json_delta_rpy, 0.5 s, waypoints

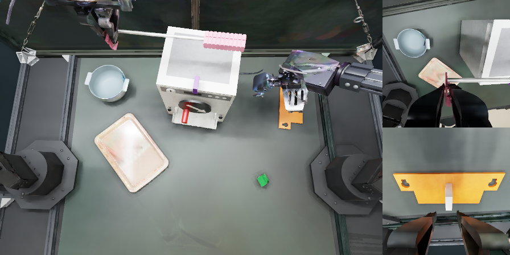R 233 -318 60, -6 -44 -90, 99 -12 -1, 29. L 265 171 317, -17 -6 -98, -15 -98 9, 2. Camera -5 0 703, 22 2 -98, 1 -100 -1

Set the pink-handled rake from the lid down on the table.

{"right": {"position": {"x": 2.6, "y": 6.9, "z": 6.1}, "rotation": {"roll": 1.2, "pitch": -0.8, "yaw": 0.9}, "grip": 0.54}, "left": {"position": {"x": 3.2, "y": -3.2, "z": -3.4}, "rotation": {"roll": 0.3, "pitch": 0.2, "yaw": 0.3}, "grip": 0.00}}
